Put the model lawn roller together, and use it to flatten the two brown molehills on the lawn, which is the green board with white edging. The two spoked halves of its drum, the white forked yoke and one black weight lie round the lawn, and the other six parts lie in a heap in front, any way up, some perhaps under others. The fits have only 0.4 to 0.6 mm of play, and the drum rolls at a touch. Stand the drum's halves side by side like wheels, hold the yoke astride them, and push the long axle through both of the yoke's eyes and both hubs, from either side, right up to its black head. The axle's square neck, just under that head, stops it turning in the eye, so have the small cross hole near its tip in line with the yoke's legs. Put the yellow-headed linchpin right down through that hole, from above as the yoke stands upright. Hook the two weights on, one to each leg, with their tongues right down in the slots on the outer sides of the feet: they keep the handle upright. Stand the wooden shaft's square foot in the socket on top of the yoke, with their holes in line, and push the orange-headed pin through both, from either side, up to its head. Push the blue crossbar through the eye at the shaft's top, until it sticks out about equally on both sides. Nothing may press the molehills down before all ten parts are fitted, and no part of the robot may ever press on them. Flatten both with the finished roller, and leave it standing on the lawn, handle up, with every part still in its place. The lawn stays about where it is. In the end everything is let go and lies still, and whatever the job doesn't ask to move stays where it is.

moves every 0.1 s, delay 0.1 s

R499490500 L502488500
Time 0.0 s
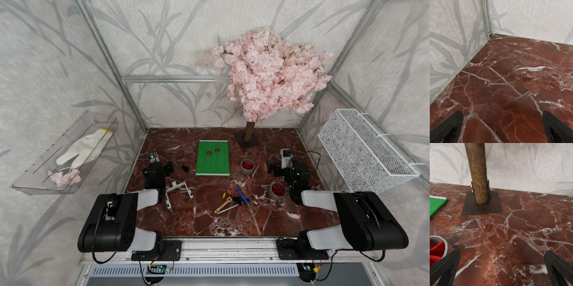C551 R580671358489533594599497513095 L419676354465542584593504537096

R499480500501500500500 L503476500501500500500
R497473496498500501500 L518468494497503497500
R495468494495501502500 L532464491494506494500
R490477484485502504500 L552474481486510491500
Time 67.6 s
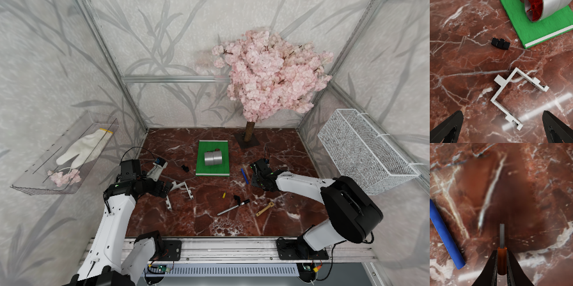C551 R557695337508590544597504475009 L437664322523582552591500459096

R508516489495500496492
R507514490495500496492
R505508494497500498492
R502503498
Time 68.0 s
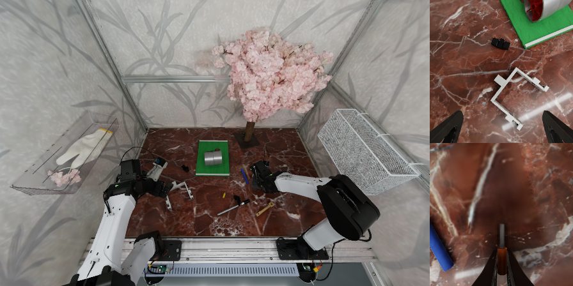C551 R559698335511591540597500474009 L437664322523582552591500459096

R502501498
hold
hold
hold
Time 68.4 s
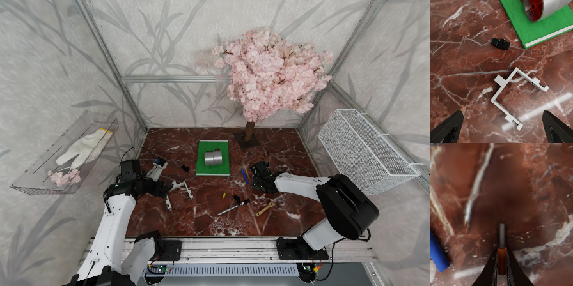C551 R559699334511591539597499474009 L437664322523582552591500459096

hold
R500499500500500500514
R500499501500500500505
hold
R500499500500500500495
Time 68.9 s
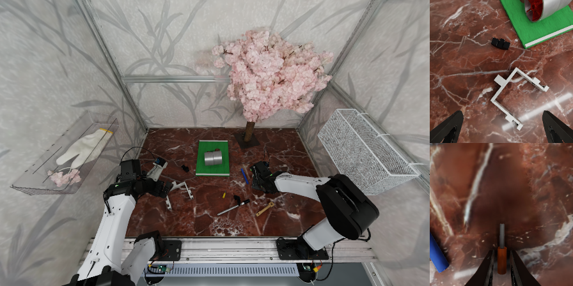C551 R560699334511591539597499474014 L437664322523582552591500459096

hold
hold
R499499500500500500516
R499499501500500500516
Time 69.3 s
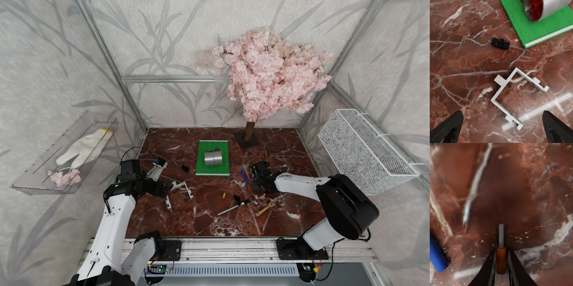C551 R560699334511591539597499474020 L437664322523582552591500459096

R499499501501500500510
R499499501
R498499501
R499499502
R499499502
R499499502
R498488501
R497478500
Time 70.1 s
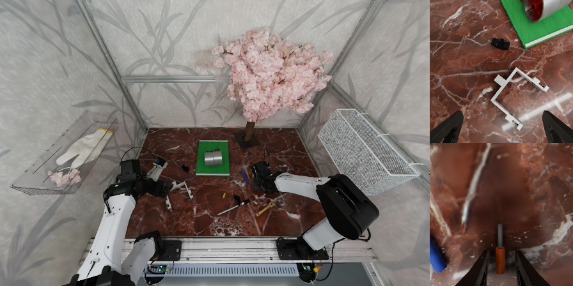C551 R560699334512591539597499474029 L437664322523582552591500459096

R491467496497489497500
R484461493494479493500
R478471486488463487510
R477485478482452482510
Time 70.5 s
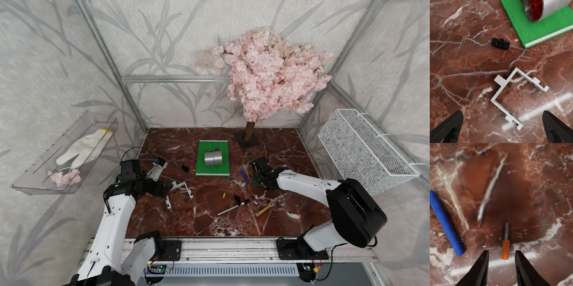C551 R556688335510591540599494488033 L437664322523582552591500459096

R477495471478446479512
R475500469476442477507
R472502467475441477510
R471501466475440477507
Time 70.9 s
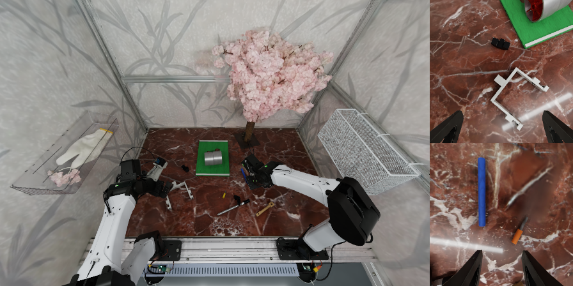C551 R547685330512595530588476541047 L437664322523582552591500459096

R471500466475440477510
R473499465474441477507
R476499464474441476510
R479499464474441475507
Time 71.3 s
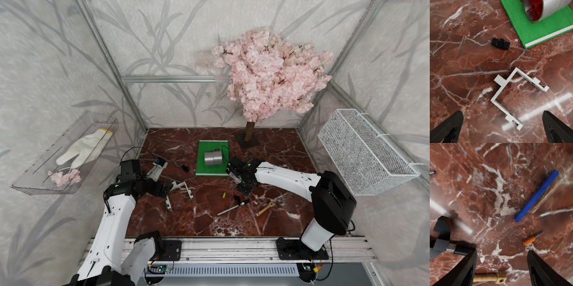C551 R534684323519596520538474589061 L437664322523582552591500459096

R483498466474441474510
R487498469474442474506
R492499473476447475508
R496500476478451476505
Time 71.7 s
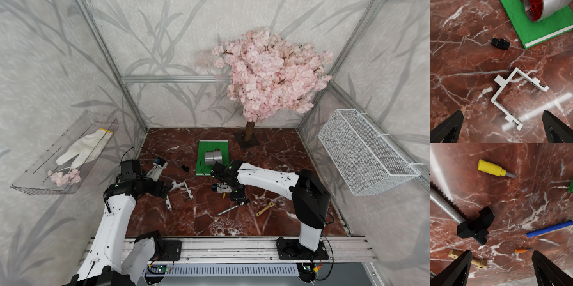C551 R525683317528595516487487598070 L437664322523582552591500459096

R501507479483466482500
R504514483488480487500
R507513487491490491500
R508510490493495493500
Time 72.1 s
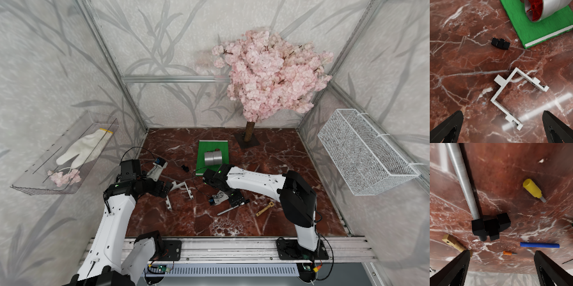C551 R523685314534593516461499592072 L437664322523582552591500459096

R507507490494496494500
R507506490494497495500
R507506490494498495500
R507506490494498495500
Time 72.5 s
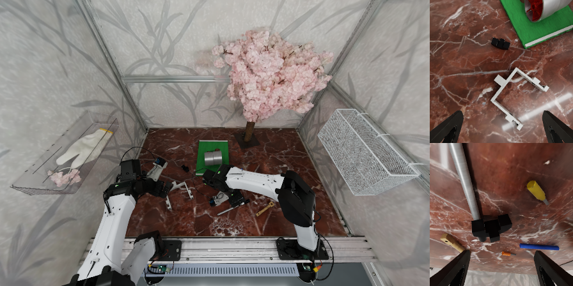C551 R523686314535592515459500591072 L437664322523582552591500459096

R507506490495499495500
R506504491496499496500
R505501493497500497500
R503500496
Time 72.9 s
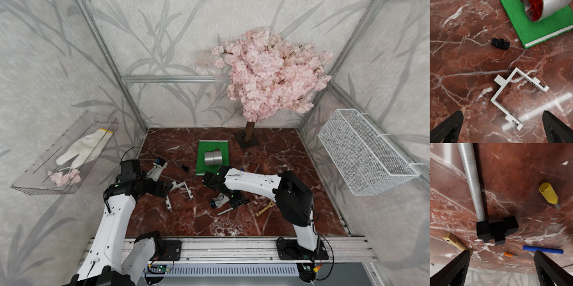C551 R525687312538591514458504591072 L437664322523582552591500459096

R501500498
hold
hold
hold
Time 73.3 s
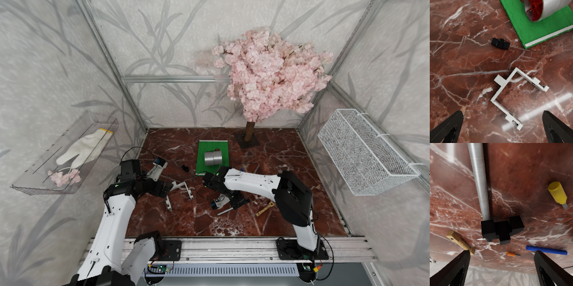C551 R525687311539591512458506591072 L437664322523582552591500459096

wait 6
R499512501499502502500
R500524500497504503500
R500529500497504503500
R501529500498503502500
R499521502500502503500
R497515502501501503500
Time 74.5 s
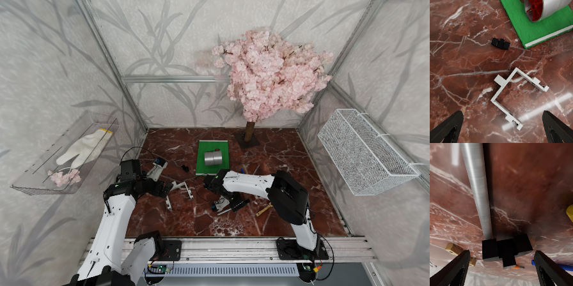C551 R526695310539592508460509591072 L437664322523582552591500459096

R498509503501501503500
R499507503
R500505502
R501504502
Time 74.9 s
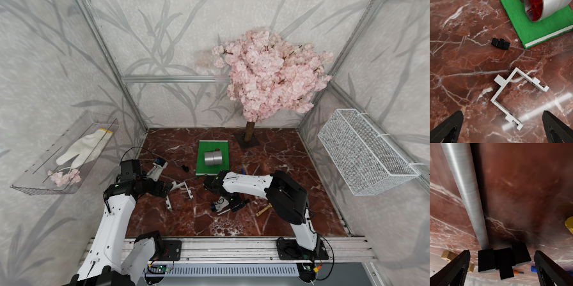C551 R525696310538592509460508591072 L437664322523582552591500459096

R501504502
R502504502
R502503501
R501502501
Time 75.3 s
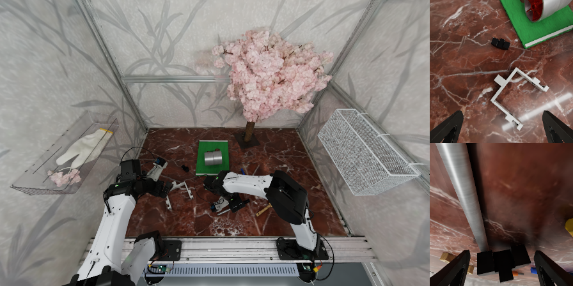C551 R525697310537592509460508591072 L437664322523582552591500459096

hold
hold
hold
hold
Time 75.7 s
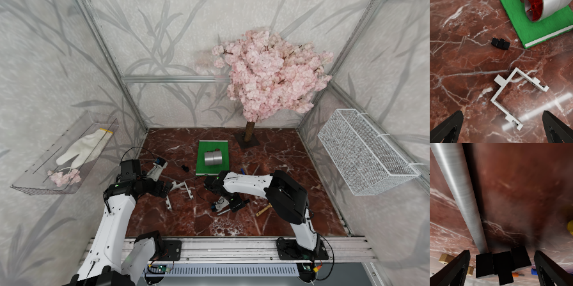C551 R525697311537592509460507591072 L437664322523582552591500459096

R500500500500500499460
R500499501500500499460
R501499501500500499460
R500499501500500499460
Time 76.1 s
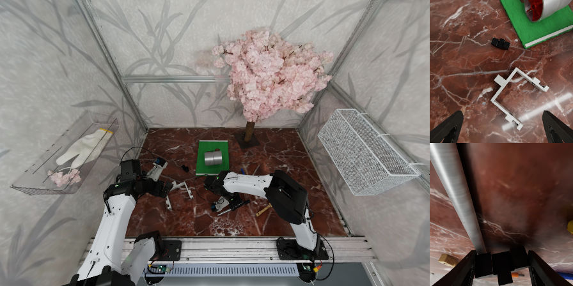C551 R525697311537592509460507591056 L437664322523582552591500459096

R500499501500500499460
hold
R500491501
R501483500
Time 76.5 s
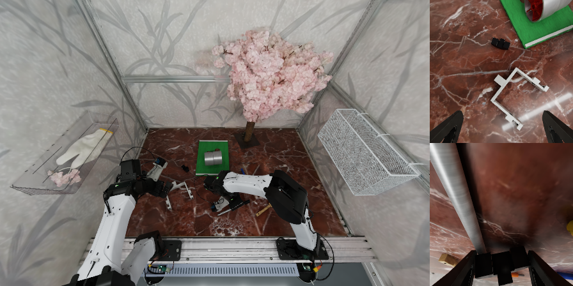C551 R525697311538592508460508591056 L437664322523582552591500459096

R501473500
R501464500
R502468500
R502473499
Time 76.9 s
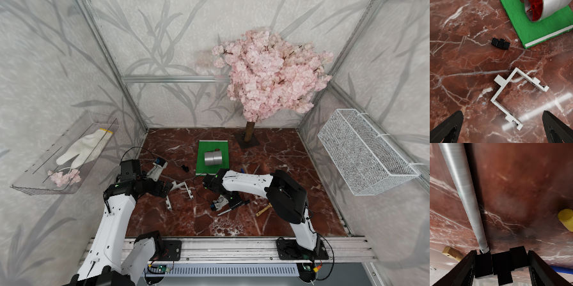C551 R524693311539592508460509591056 L437664322523582552591500459096

R504479498
R502481499
R501482500502500503490
R500482501503500503490
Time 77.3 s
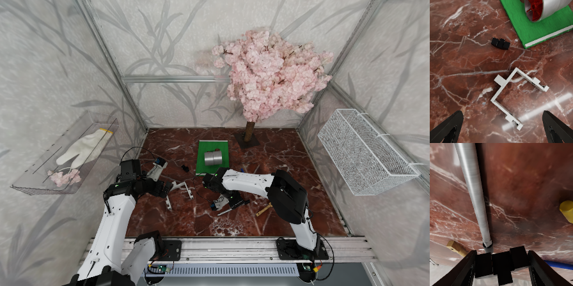C551 R525692310540591507460510591056 L437664322523582552591500459096

R500484501503500503490
R501491500
R501498500
R500502499
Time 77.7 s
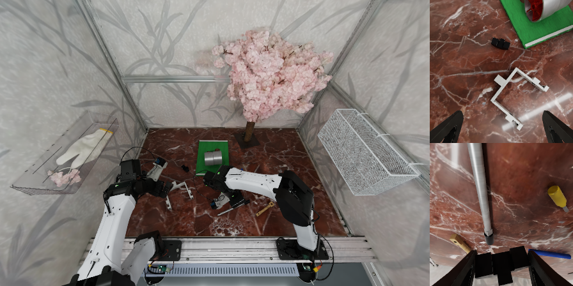C551 R525687311537593509460507592056 L437664322523582552591500459096

R500503500
R500503500
R500503500
R500503500
R500503500
R500503500
R500503500
R500503500
R505495505499500501490
R511487509499501503490
R525490522497504516490
R537492532495507529490
R544494541495508538490
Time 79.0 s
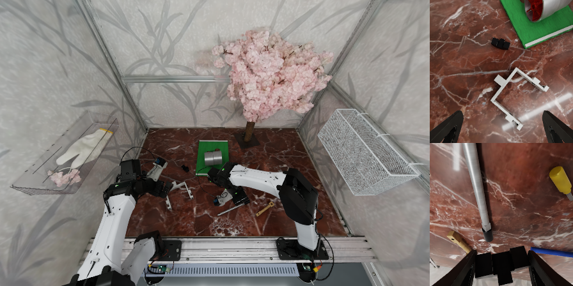C551 R538686316527596501470508595056 L437664322523582552591500459096

R536496548497506542490
R528501549498502542490
R526503549499499541490
R528502549500498542490
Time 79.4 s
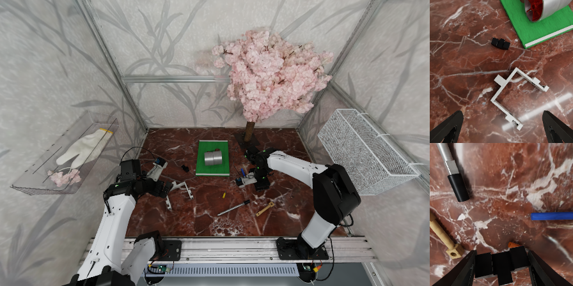C551 R554687329496600495483505598056 L437664322523582552591500459096

R531501550501499543490
R533502550499500546490
R532499553500502549490
R525497545501501546490
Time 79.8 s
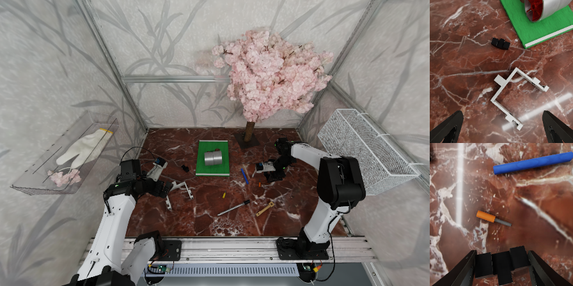C551 R572691345459591493493505600056 L437664322523582552591500459096

R517497535502501541490
R502499518502498530490
R490501508502497521490
R485500502502497514490
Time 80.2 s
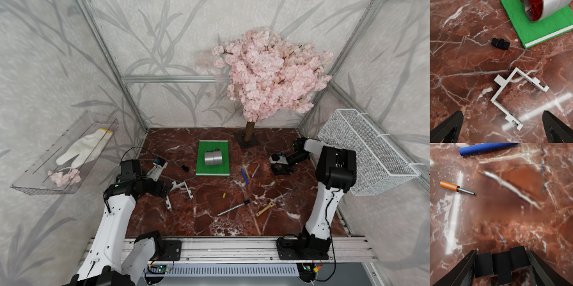C551 R581696354436577494495503600056 L437664322523582552591500459096

R487499502502498511490
R489498503502499509490
R490497503502500508490
R491497503502500507490
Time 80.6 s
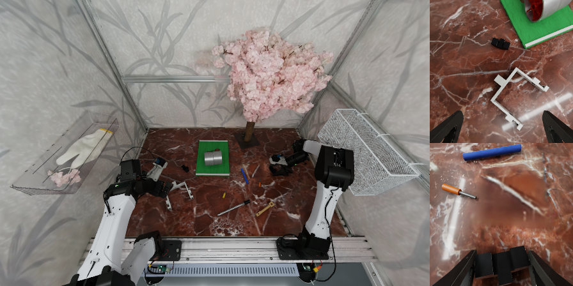C551 R580696354433574494493502600056 L437664322523582552591500459096

R492497503501500506490
R492497503501500506490
R492497503501500506490
R492497503501500506490
R494497503501500504490
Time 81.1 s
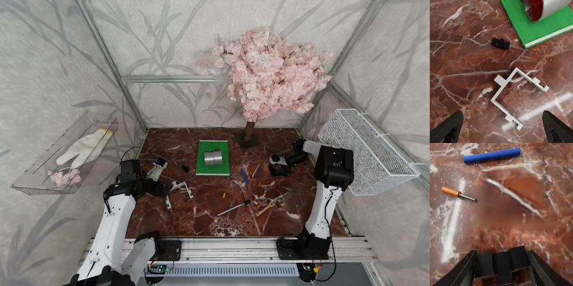C551 R579696354431572494494502600056 L437664322523582552591500459096

R496498502
R498498501
R499498501
hold
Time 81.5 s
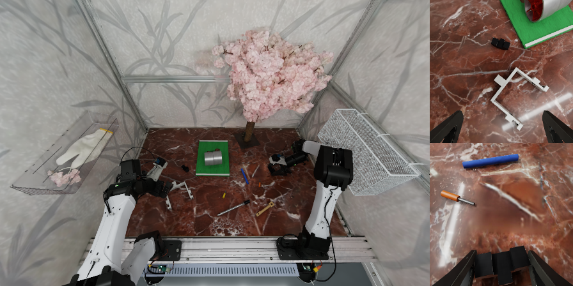C551 R578696355429571495494501600056 L437664322523582552591500459096

hold
hold
hold
hold
R500500499500500500518 L499510502498507503487
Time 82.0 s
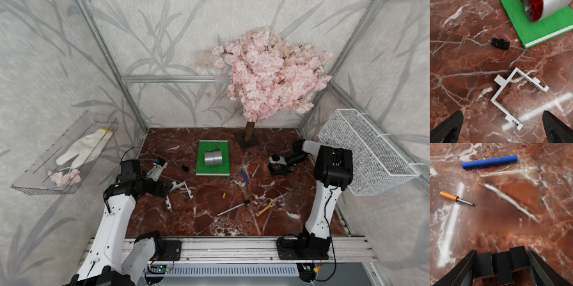C551 R578695355429571495494501600057 L437664322523582552591500459093

R500501498500500499518 L499519504495514505487
R500501498500500499516 L499537508490529510463
R500501498 L499546511487542514470
R501491498 L499543512488549515460
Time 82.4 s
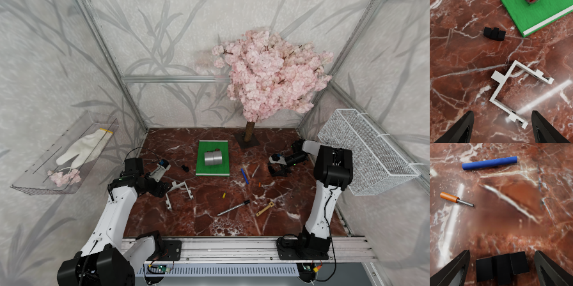C551 R577695355429570495494501600073 L436675323527589536581498442054

R501480498 L499537510490552516474
R503467493499508498500 L500528504494539512484
R505455491500517496500 L500525499497526508500
R507456484500529495500 L499516495499514505500
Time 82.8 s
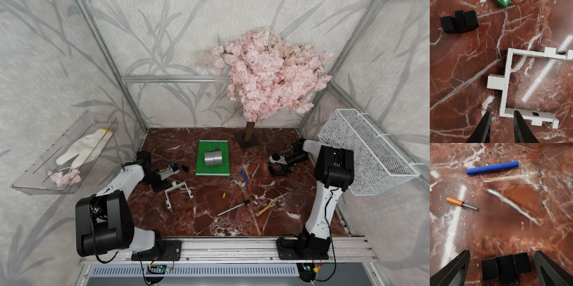C551 R577689352429571496498503600073 L436685327528595516552499415028

R510465483499538494500 L500510496499508503500
R514475482499544493500 L501508494498505502500
R518479485499546493500 L502507493497503501500
R521478485499547492500 L502507492496502500500
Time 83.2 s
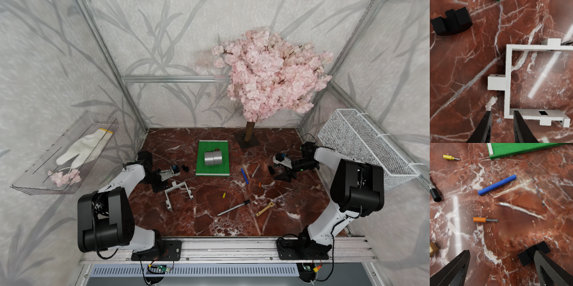C551 R576677338437575520537506593073 L435686327526595517548503412028

R524477485500547491500 L503507492496502500500
R525477482499548491500 L502506493496502500500
R525477479498549491500 L502504494
R524480481498545492500 L501502496
